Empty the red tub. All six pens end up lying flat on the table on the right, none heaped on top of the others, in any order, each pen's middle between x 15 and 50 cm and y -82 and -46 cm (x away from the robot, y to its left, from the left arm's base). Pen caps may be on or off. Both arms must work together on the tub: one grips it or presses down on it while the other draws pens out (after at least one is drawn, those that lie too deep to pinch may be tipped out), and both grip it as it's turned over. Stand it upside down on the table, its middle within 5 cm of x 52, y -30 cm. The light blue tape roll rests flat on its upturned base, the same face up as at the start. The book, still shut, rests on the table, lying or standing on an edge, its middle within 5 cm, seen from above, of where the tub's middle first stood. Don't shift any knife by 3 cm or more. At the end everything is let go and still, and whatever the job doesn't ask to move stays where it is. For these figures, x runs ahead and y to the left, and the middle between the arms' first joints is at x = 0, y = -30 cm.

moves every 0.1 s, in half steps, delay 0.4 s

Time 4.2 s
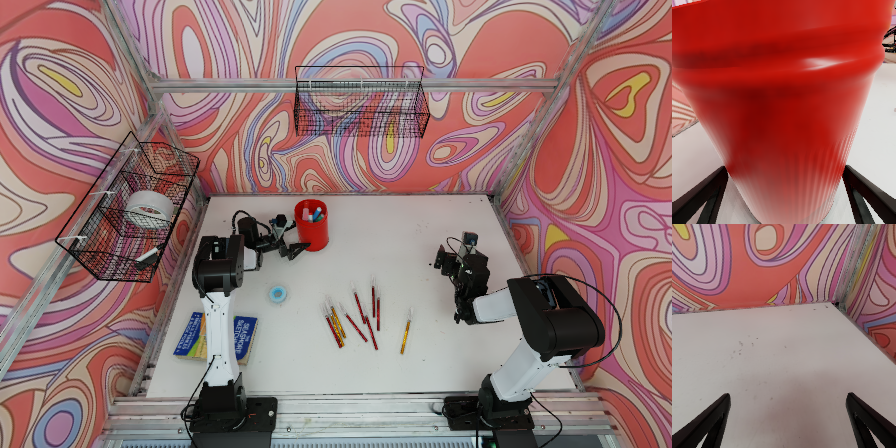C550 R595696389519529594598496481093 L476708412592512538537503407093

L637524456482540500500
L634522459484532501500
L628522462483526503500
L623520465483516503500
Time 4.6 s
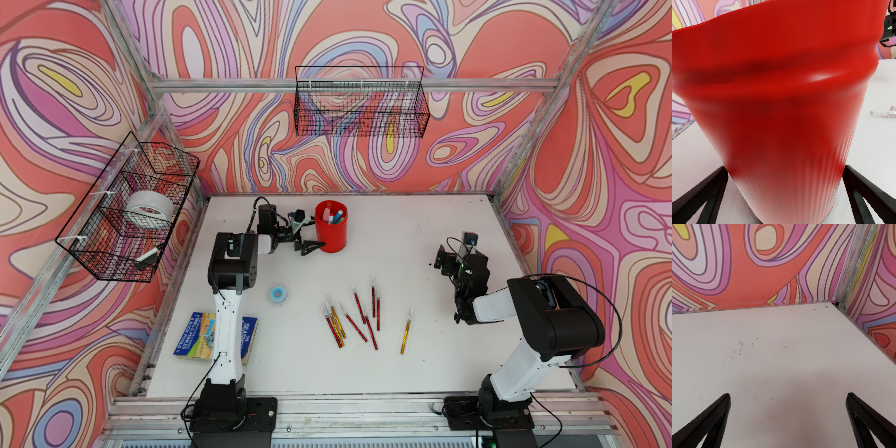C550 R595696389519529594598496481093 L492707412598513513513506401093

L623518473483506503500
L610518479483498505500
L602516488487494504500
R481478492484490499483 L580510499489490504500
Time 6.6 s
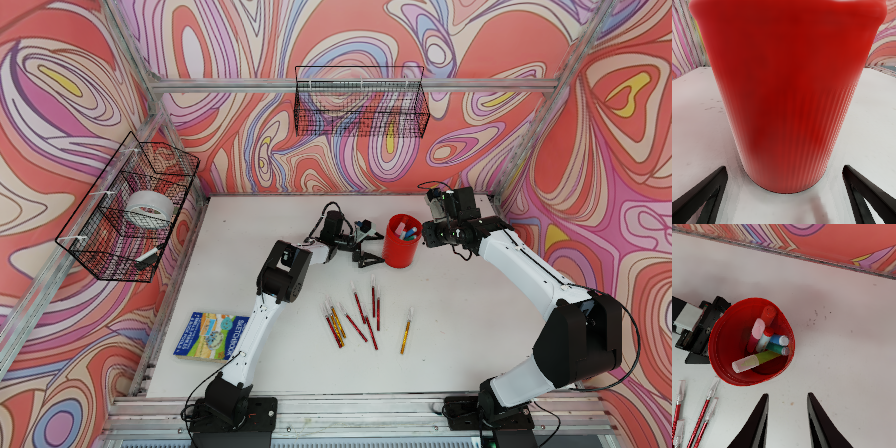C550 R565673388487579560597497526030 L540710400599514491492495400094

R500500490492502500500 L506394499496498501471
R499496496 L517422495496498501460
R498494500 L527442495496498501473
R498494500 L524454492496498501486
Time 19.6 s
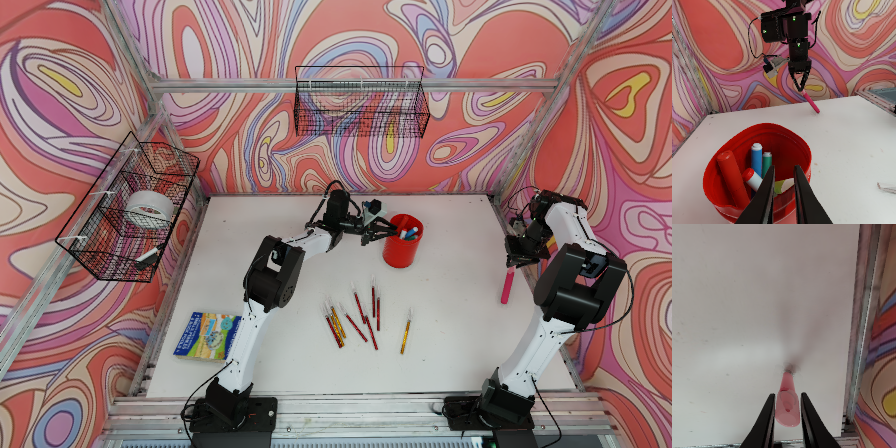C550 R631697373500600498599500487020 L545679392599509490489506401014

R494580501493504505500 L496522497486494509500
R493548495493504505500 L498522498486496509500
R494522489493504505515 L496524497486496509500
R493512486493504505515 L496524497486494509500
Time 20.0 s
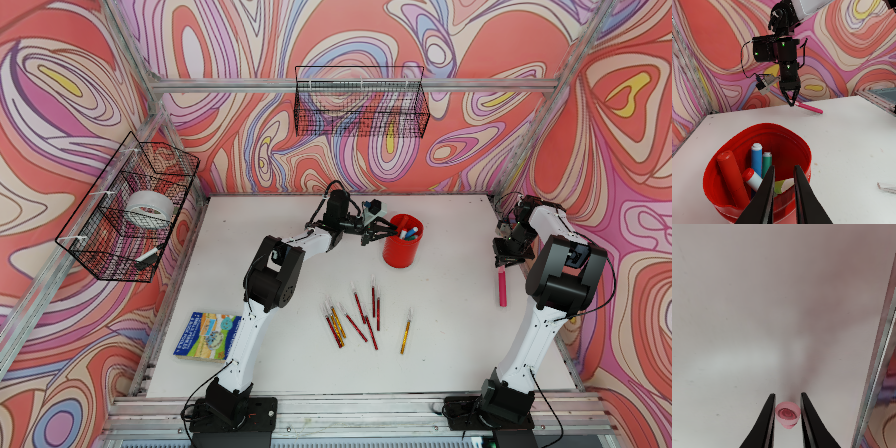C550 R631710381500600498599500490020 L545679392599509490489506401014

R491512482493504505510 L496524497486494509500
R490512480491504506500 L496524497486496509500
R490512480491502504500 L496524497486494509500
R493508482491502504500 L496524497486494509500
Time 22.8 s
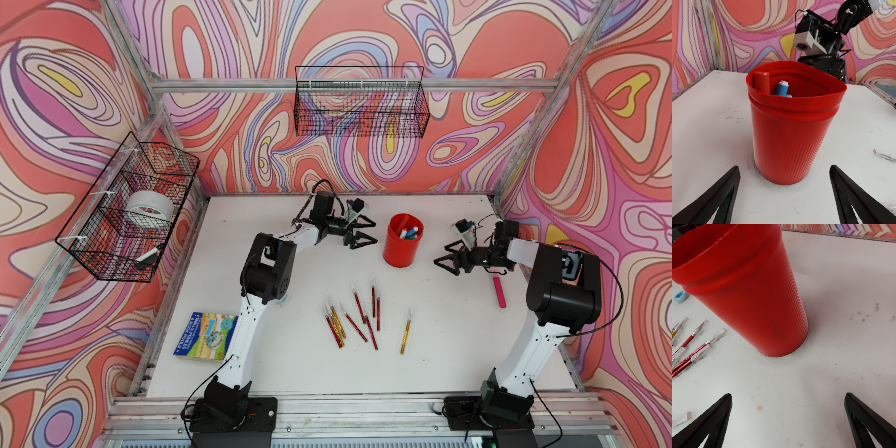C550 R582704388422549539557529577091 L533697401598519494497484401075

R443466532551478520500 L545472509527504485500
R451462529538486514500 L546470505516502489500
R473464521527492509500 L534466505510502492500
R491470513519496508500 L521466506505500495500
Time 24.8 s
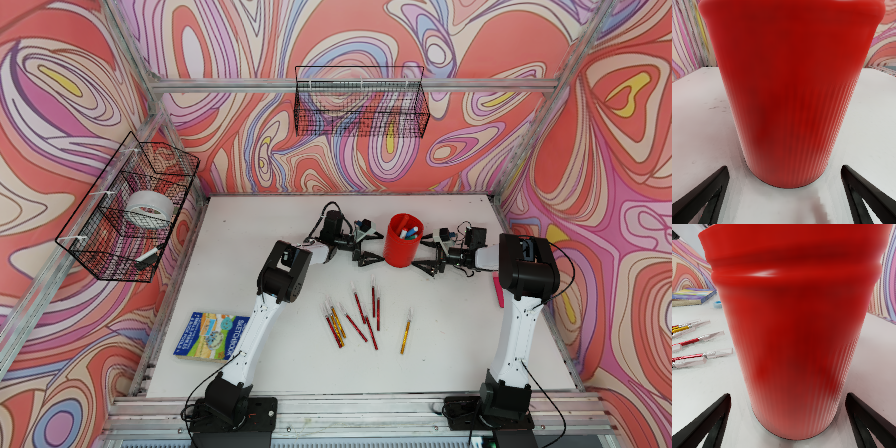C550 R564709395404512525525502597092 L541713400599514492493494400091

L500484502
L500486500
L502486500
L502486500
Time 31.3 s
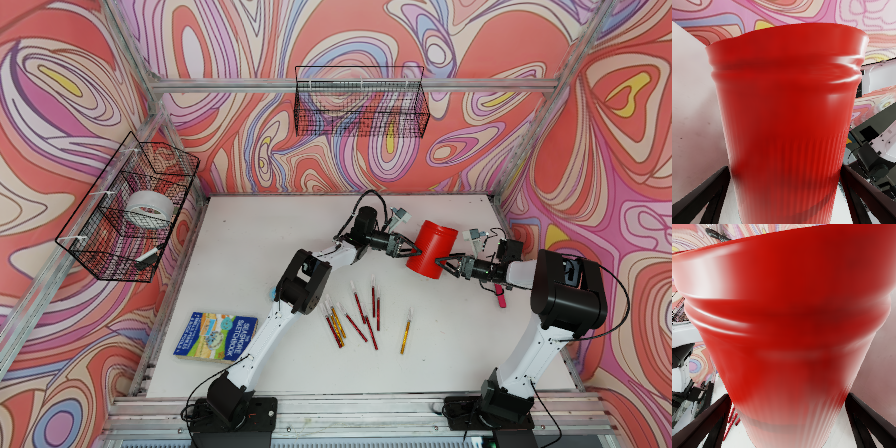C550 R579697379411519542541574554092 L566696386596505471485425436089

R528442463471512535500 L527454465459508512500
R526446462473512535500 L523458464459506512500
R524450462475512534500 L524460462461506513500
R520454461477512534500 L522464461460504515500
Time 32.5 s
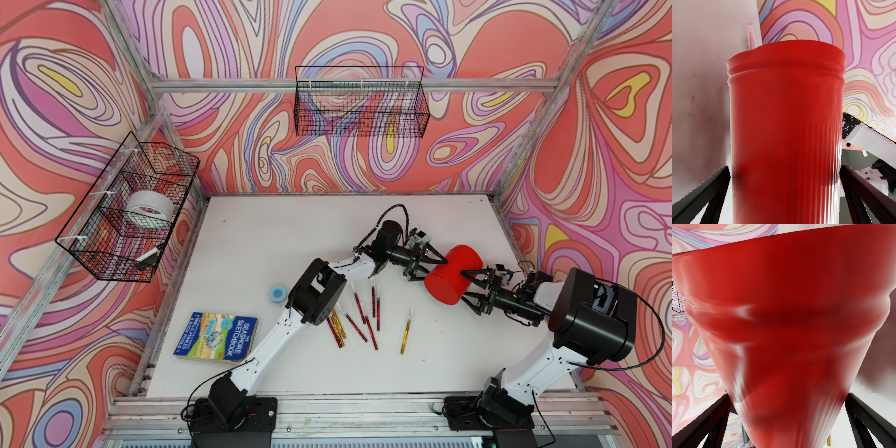C550 R590699359419521554512597480092 L580700370593508463510401504089

R511438476491516527500 L505440473472494519500
R507442477486516528500 L503442472471496521500
R507444477482516527500 L501442474469496520500
R502442480479516526500 L497442475467498522500
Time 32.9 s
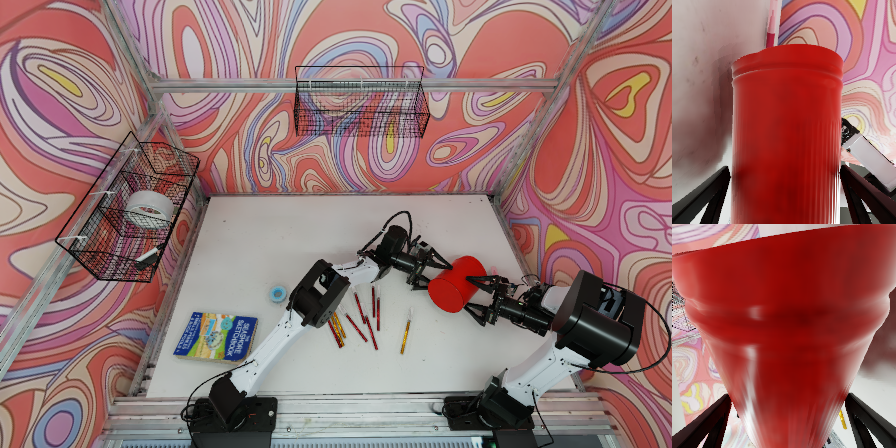C550 R592699353420523556501593464091 L582701365592511463520404520089

R501442484477518526500 L492442476467498522500
R499442485475518526500 L490440480467498522500
R498444489473518525500 L487436481467500522500
R499444494471518525500 L485432483465500522500
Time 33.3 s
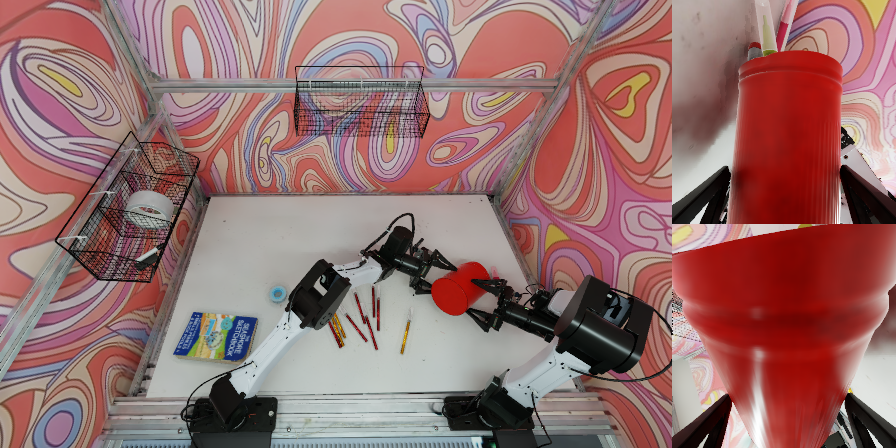C550 R593697349422523558491588454091 L583700361592516463529410534089

R499442496471518525500 L485426483465500522500
R500442498471518525500 L483422484465500522500
R498442498469520524500 L480416486467500522500
R496440501467520522500 L480408490468502520500
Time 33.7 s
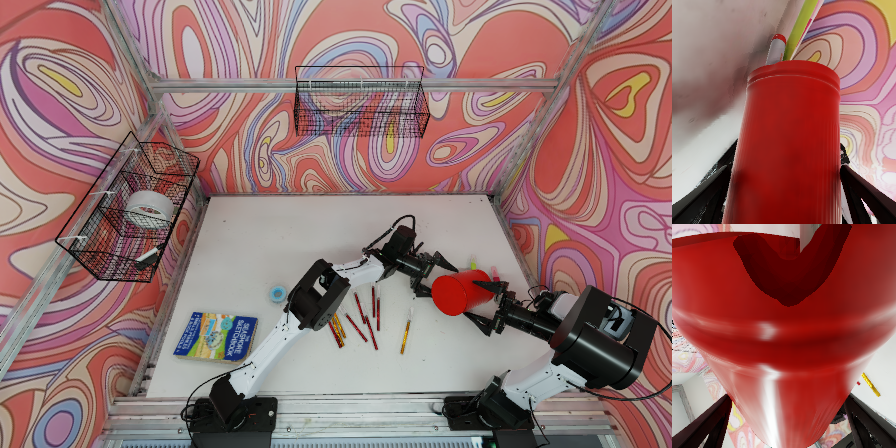C550 R591694346423527558482578440090 L583699359590521462538421548089

R495438503466518520500 L477402491468502520500
R499448504476514518500 L481404494478502510500
R505458507487512512500 L480420496485502503500
R503466505496508509500 L484432499493502496500
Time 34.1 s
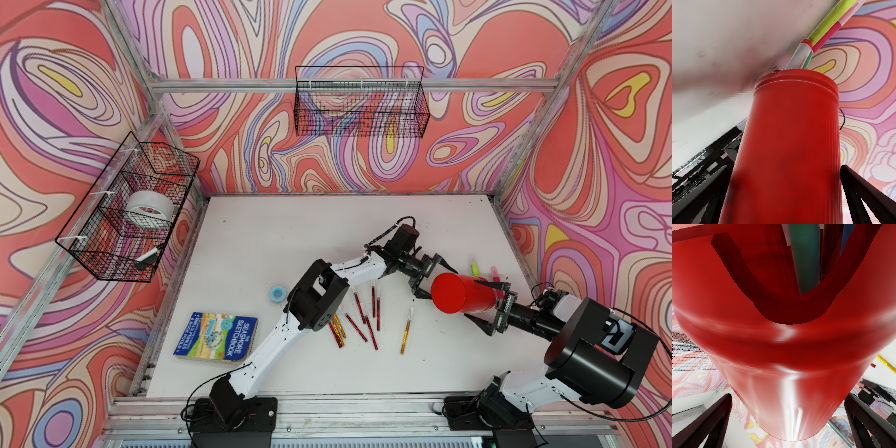C550 R590690344424531557472563428090 L582699357587526459548438562089

R505466505503506505500 L485430501497502493500
R507464507507506504500 L487426504500502490500
R507464507510506502500 L487426506502502490500
R507466507510504502500 L489428506502502490500
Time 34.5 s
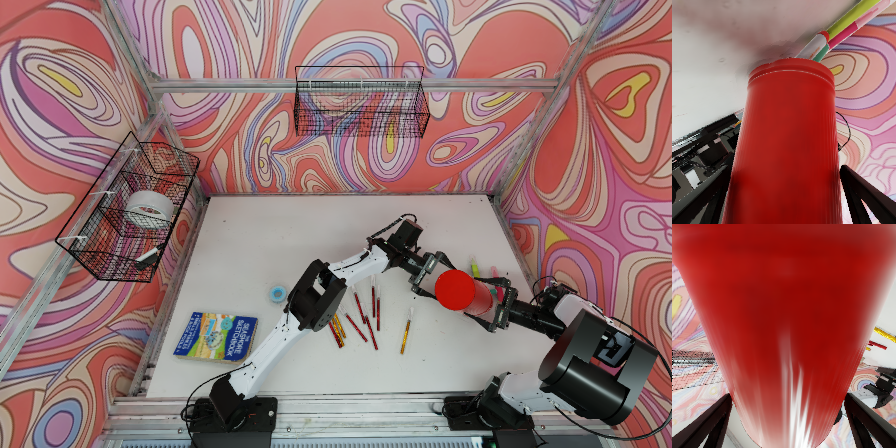C550 R589687344425535556465550421090 L581696355585530456553450569089

R506472509510504502500 L491434504504502489500
R505480507508502502500 L495448503504502491500
R503492505506502501500 L498466502504504493500
L500482502503502494500
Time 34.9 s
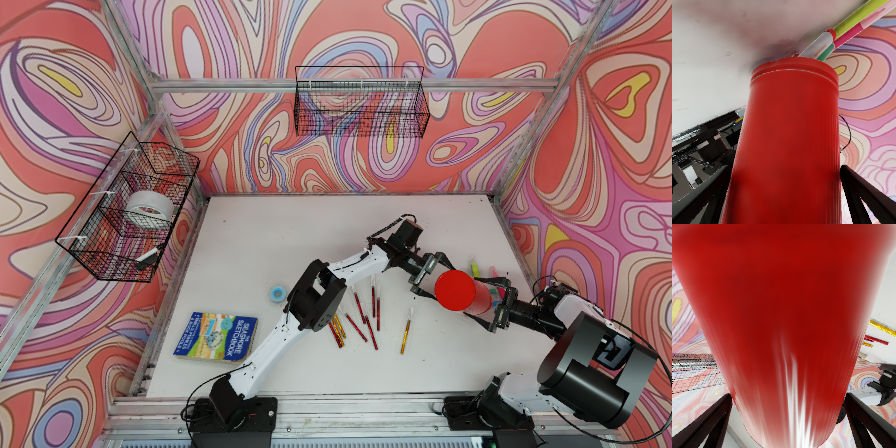C550 R589686344425535556464549420090 L580695355584530456554452570089

R500504500 L502492502
R498506498 L504496501
R498506498 L504496501
R498506498 L504496501
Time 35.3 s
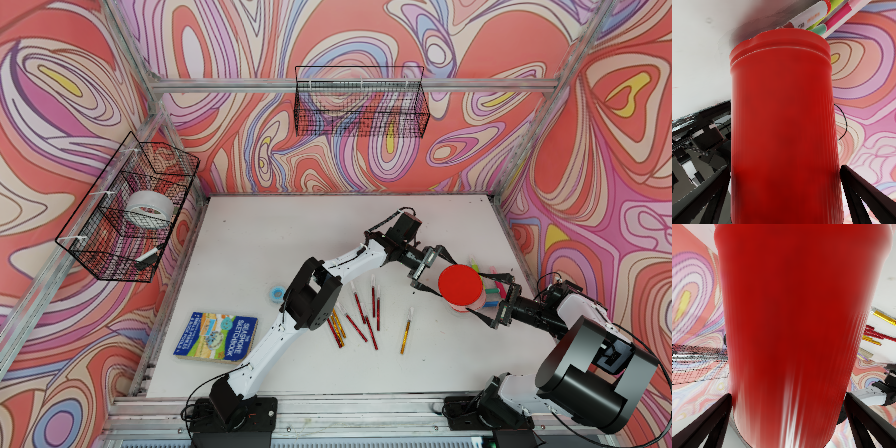C550 R590682345425532558462551423090 L579688356585528455553451569089

R498506498 L504496501
R498506498
R497506495
R497504495
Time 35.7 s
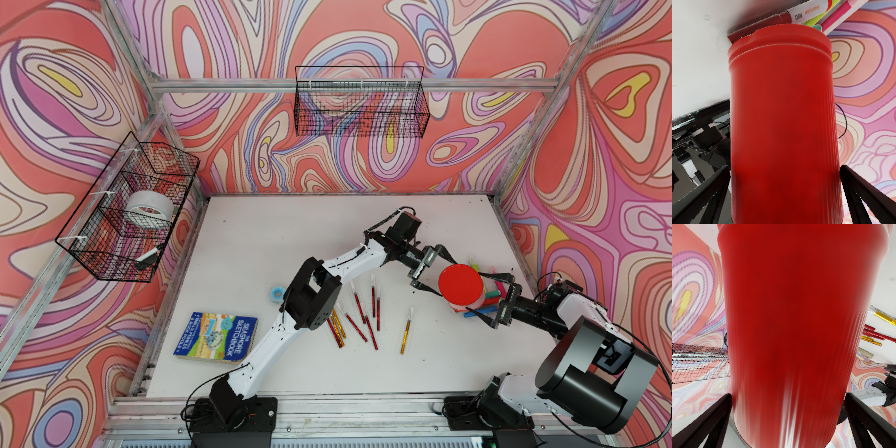C550 R590682345426532558462552423090 L579688356585527455553451569089

R499504496
R498504498
R498504498
R498504498
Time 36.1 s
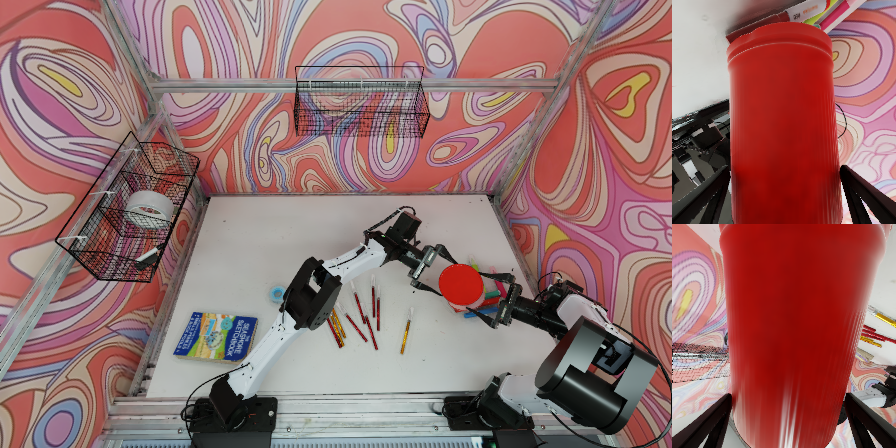C550 R590682345426532559462553424090 L579688356585527455552450569089

R498504498
R478490520491492502500 L477488522497492504500
R455478544487486506500 L453476542493486507500
R438464565482480507500 L433464560488478510500
R434456575480482508500 L426452567487476512500
R436460577476486509500 L425450569485474513500
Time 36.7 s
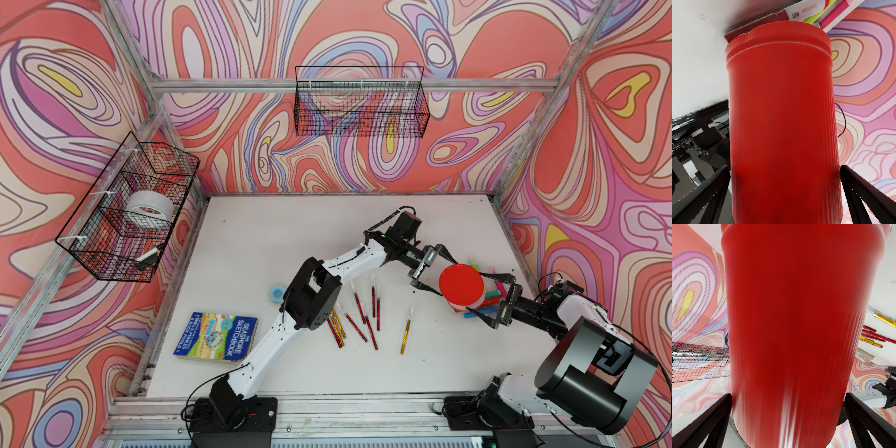C550 R590682345426532559462553424090 L579688356585527455552450569089

R436472579471486511500 L423458568481474515500
R430486578467486510500 L419474568478472516500
R424494577466486510500 L415482567478472516500
R418504576464486507500 L410490566477474516500
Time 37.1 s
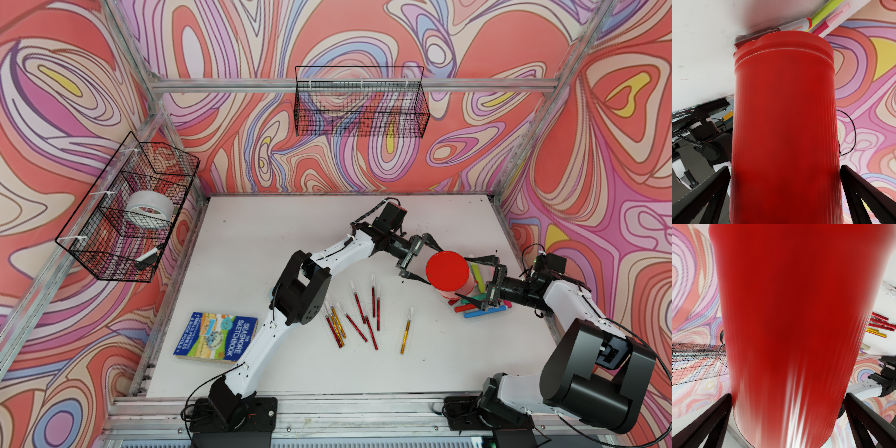C550 R581676355419533549471550418090 L569683364588528461548454575089

R414510575464486507500 L407496567477474514500
R410516574464484505500 L403502567475476513500
R406520573464484505500 L402504564475476511500
R403522569466482506500 L403508560473478511500
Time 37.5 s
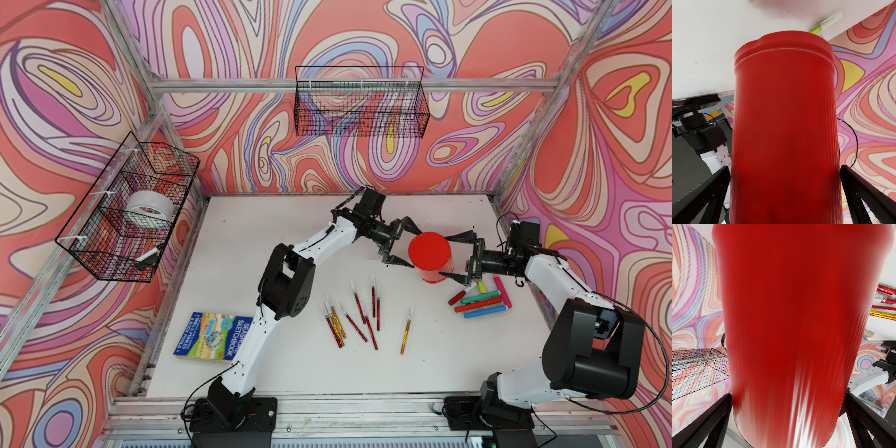C550 R570672367413534537478541411090 L557679375591530470540463584089

R401522566468482506500 L403508558474478509500
R403526558472482507500 L408512553476480508500
R402530552472482507500 L409524549476482506500
R401534546474480507500 L411538546475484503500
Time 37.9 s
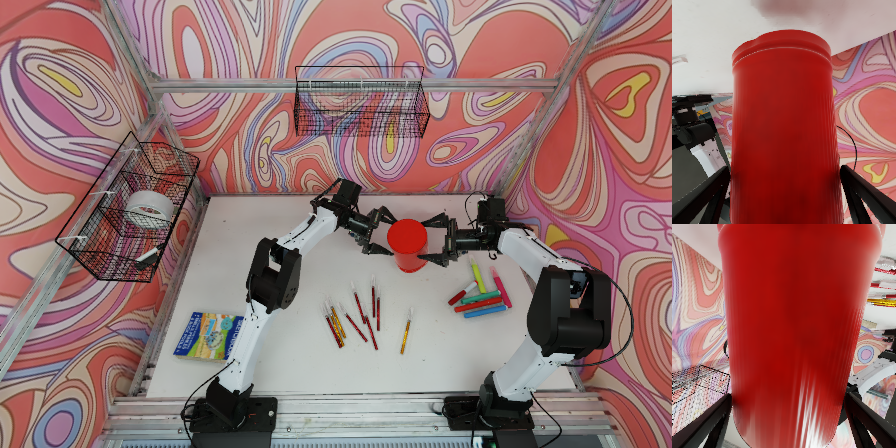C550 R557673381410537524486529405090 L542680386592533479530474592089

R400536543474480507500 L412550544475484503500
R399534539478478510500 L414564542473486503500
R399530537480478510500 L414580542471486502500
R406526530481480513500 L423592538469488504500
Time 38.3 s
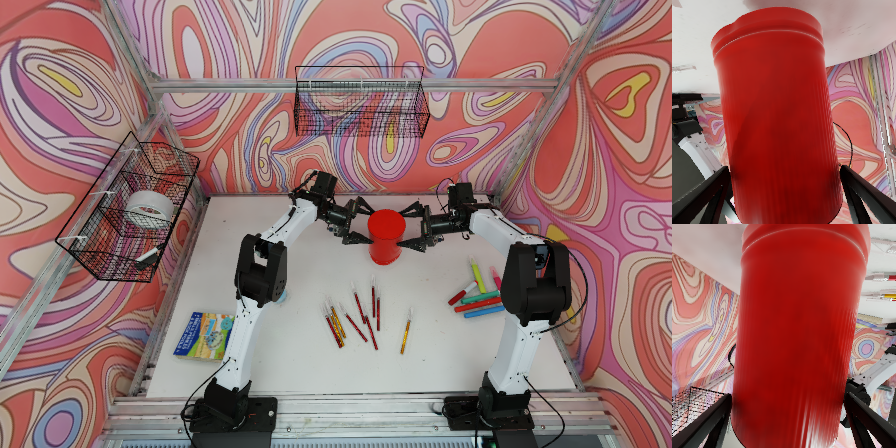C550 R544678393408538513494519402090 L527679395593535488520481596089

R416522524483480513500 L431606531469488504500
R432520513485484513500 L447612522468492506500
R444518507487486514500 L458614514470494506500
R462520497489488512500 L472618507472496507500
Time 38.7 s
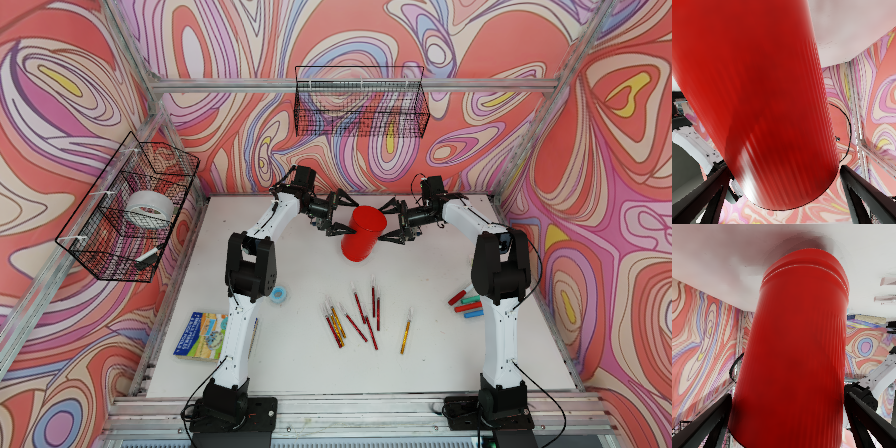C550 R531686403408539503501511401090 L515678404594533495511482598089

R469528492489490512500 L480628500472498509500
R474524489490492510500 L484624497471498511500
R476516489494492509500 L486620497473496511500
R476512489494492509514 L487610495473496513514
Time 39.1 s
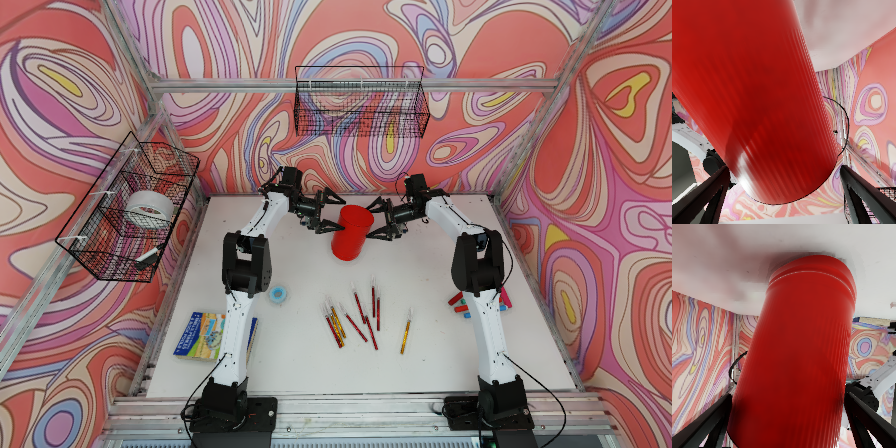C550 R524691408408538498506508400090 L507681409595530498507484599089

R476510489494492509500 L489608496475496513500
R476510489494492509500 L487606495475496515500
R479506492496494509500 L487606493473496513500
R482502490496494507500 L489600494475496513500
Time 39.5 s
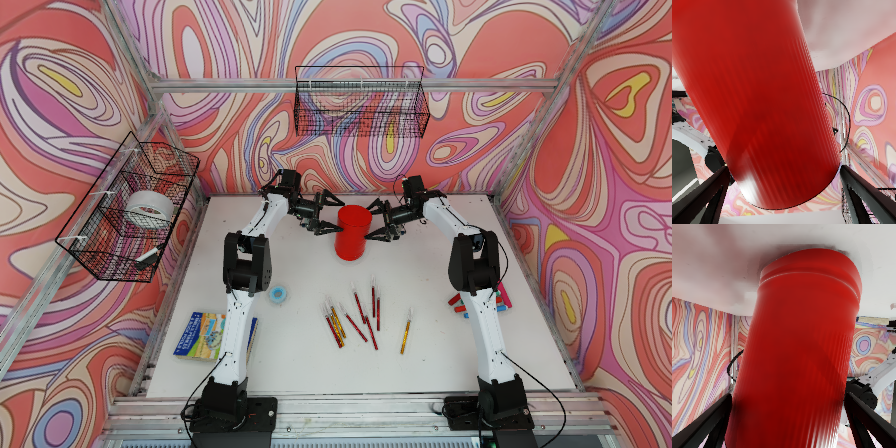C550 R523693408407537496507506400091 L506684409596528497508485599089

R483500493497496506500 L491582496481496513500
R485500493497496506500 L495564495486496511500
R487498493 L497544495492498509500
R491498496 L500522498497500506500
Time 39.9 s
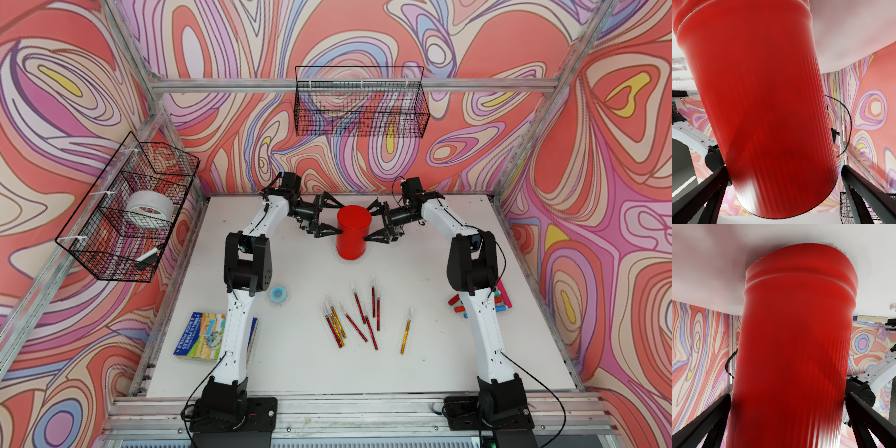C550 R522694408407536494508505400093 L506688409596528496508489599092

R496498499 L504498503
L506486503
L508478502505502495500
L508478502505502495500
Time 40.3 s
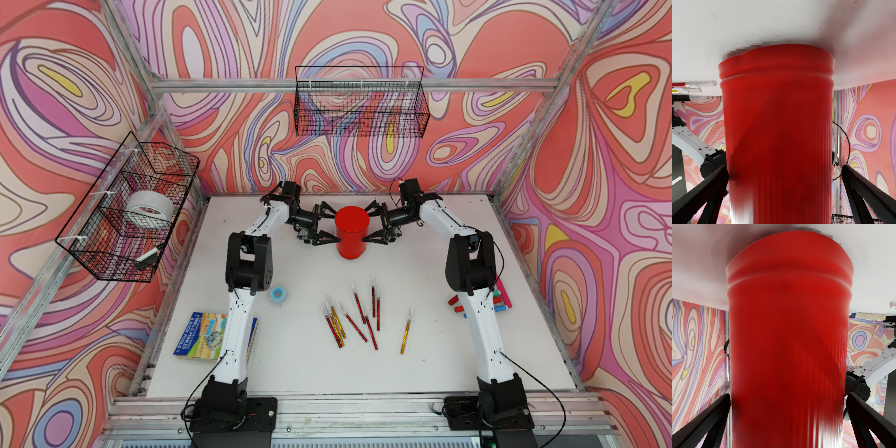C550 R520694407406533493510505401093 L504698408594534495506498600092

L508478502503502494500
L508478502503502494500
L508480502503502494500
L506480499503502494500
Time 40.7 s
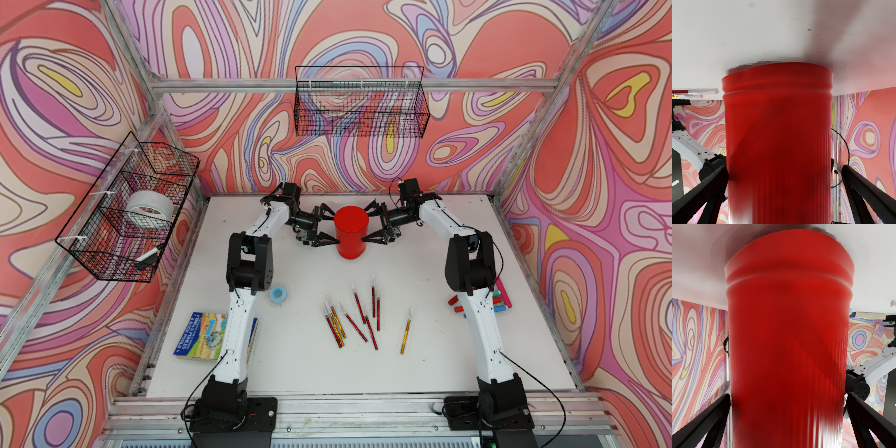C550 R520694407406533492510505401093 L503700408593536495506499600092

L506482499503502494500
L506482499
L506482499
L506484499
L506484499
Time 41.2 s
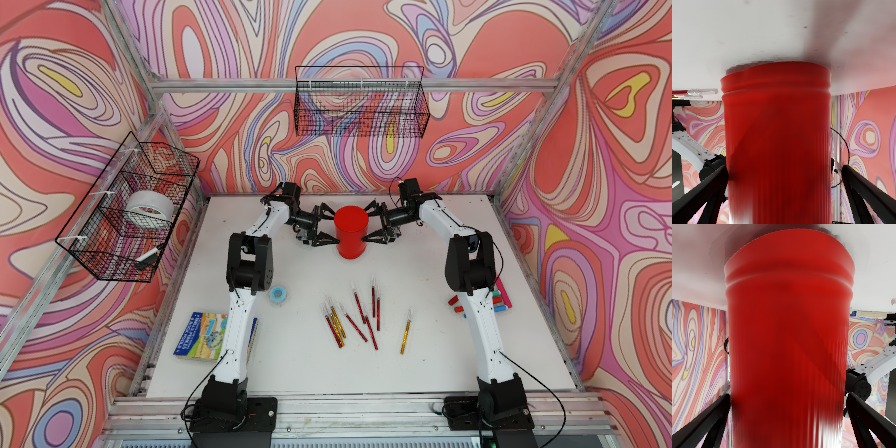C550 R520694407406533492509504400093 L503700409593536495506498600092

L506484499
L506484499
L504486499
L504486499
R496502497 L502486498
R496502497 L502486498
R498502498 L502488498
R498502498 L502488498
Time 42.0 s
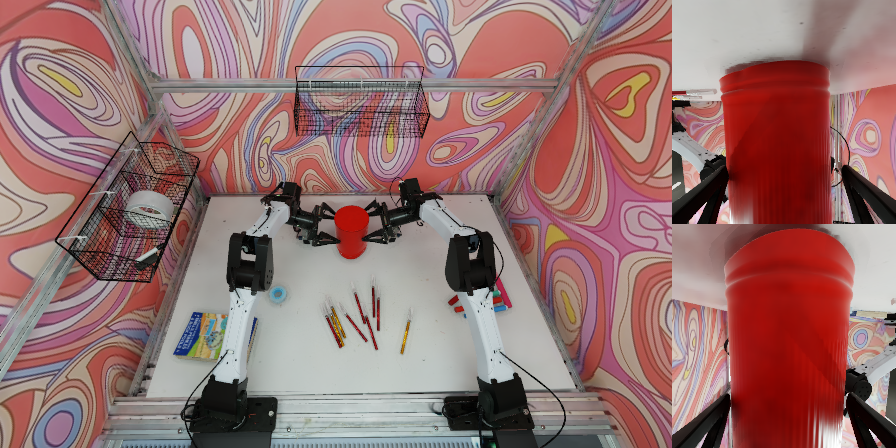C550 R520694407406533493509503400093 L504700409593536496506497600092

R496502497 L502488498
R496502497 L502488498
R496502497 L502488498
R496502497 L502488498
R496502497 L502488498
R496502497 L502488498
R496502497 L502488498
R513498494 L486486497
R528496493 L473482495
R540492494 L458480494
R552488494 L444484497
R570474487504500499500 L419484486501496506500
R588464479506502499500 L400488470498494512500
R600450479519502496500 L393492454500496518500
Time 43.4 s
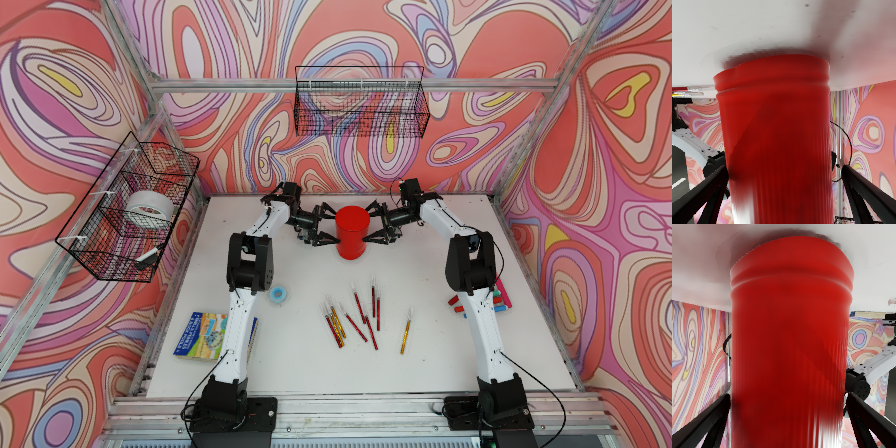C550 R521694406406533492510503401093 L504698408594533494508496600092

R609434483532504494500 L399486443508498524500
R610418489553502488495 L419494437522506533500
R605416492567500481495 L429508435533510541500
R600430491577494470495 L435524436543514551500
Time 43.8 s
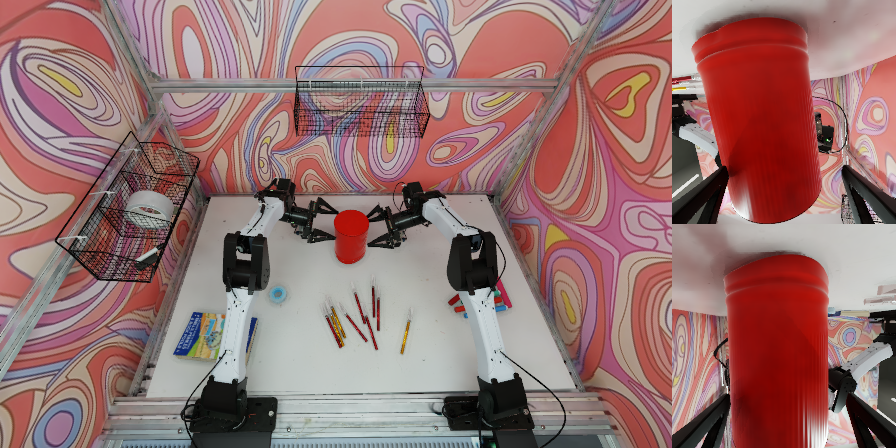C550 R525695401407534486514498401093 L499691407595529494509489599092

R597446493583492463495 L433534438548516556500
R603460494583490459495 L430540441554520559495
R607466495584490455495 L427544445557522560495
R612466500587488454495 L426548443559524563495
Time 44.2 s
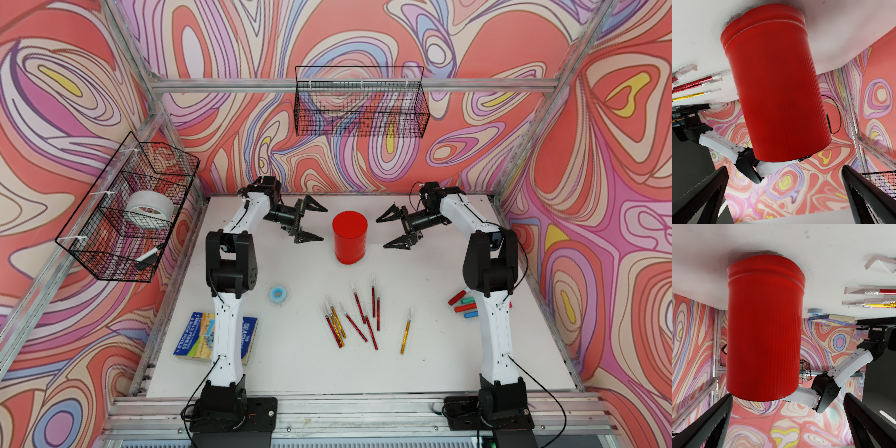C550 R536686395409539490516513402088 L492683400594535497513472595092

R613466498587488452495 L422550442557526564500
R615468496586486448495 L418550441556528566495
R615470494584484445495 L415552445556528568500
R617472495580482444495 L410556439552530569500
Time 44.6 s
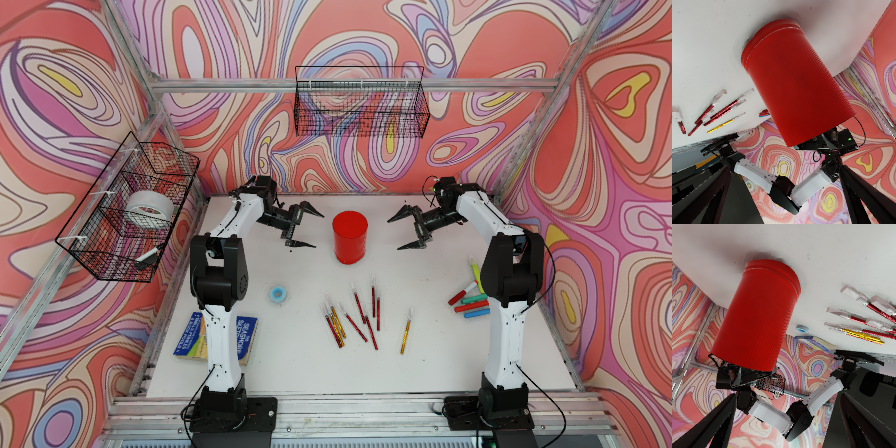C550 R545682389416554497528539412082 L487681391586551502529449581087

R619474495579482442495 L408556441551530571500
R620478491575482439495 L403558442549530573500
R621480487573482439495 L399560441547530574500
R621478485570480436495 L397562443544530576495
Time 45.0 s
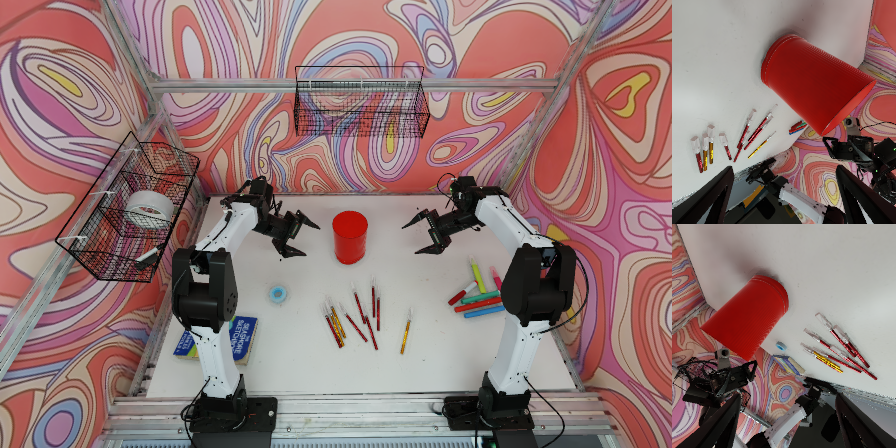C550 R555679383428569507547556432075 L482681383575566510550434556083

R623480485568480434495 L395566445544532576495
R624480484563480431495 L399576454544532576495
R622484481561480430495 L401582462547530574500
R622484479555482429495 L410592472549530573500
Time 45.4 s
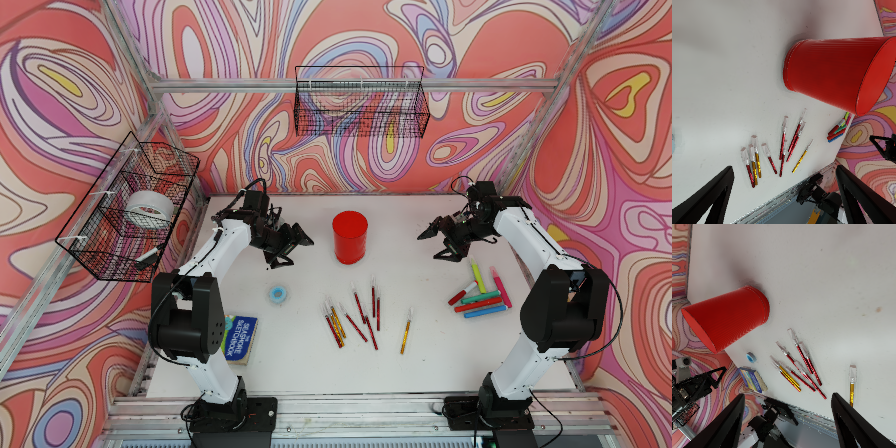C550 R566678375442580518567559456068 L476683374560577521572436527082

R623486477553482427495 L412594481554528570500
R621486475549482426495 L417592488558528568500
R622486473546482423495 L418586492560526567500
R609484483539488434495 L425566497553518561500
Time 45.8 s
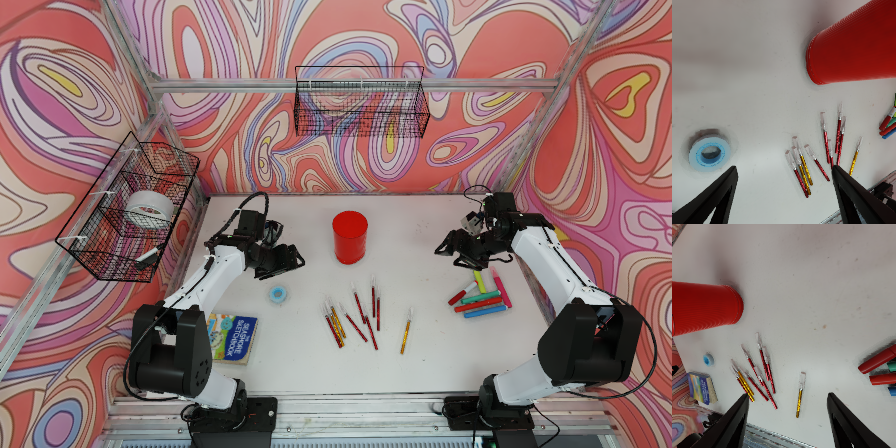C550 R577678367460587530586546479061 L469689365546583533588452499076

R597482493534492443495 L430548503544512554500
R578480509529500459495 L439528510530502543500
R562478518524506470495 L443522511515494536500
R552476525522510480495 L446524506504490529500
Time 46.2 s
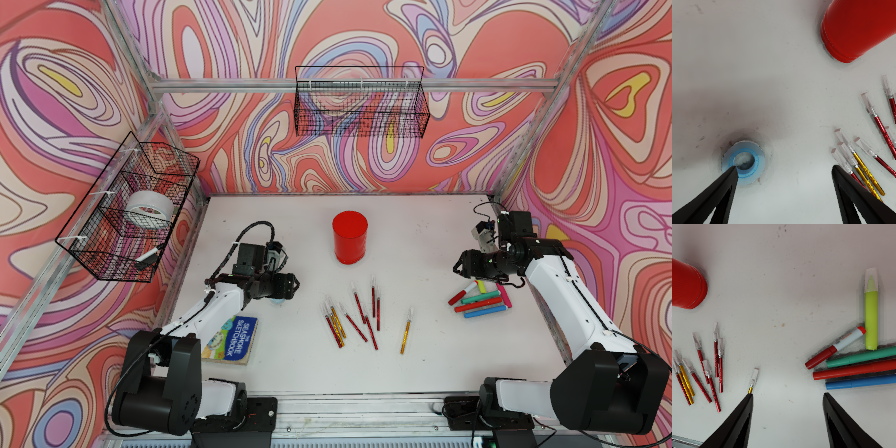C550 R588679357480590539598522499055 L464701359536580548593475472076

R546474523522510484495 L446530495499488526500
R544476523521512488495 L447534492495486526500
R543476521519512487495 L447536490493486525500
R537478519518510489495 L451534488492486521500
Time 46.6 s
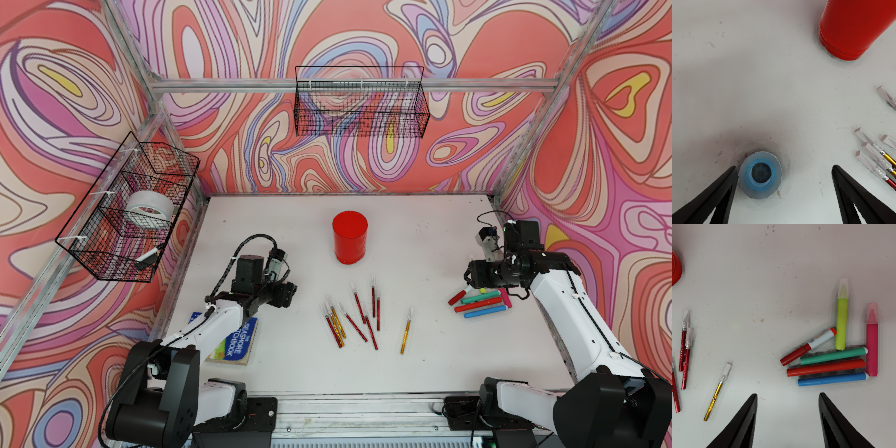C550 R593680355490590543599508507048 L463702361532574559592490462076

R523482517514506493495 L459528490493488517500
R512490513509504496495 L469522492493490513500
R505496507504502499495 L481516492494494509500
L489510496495496505500
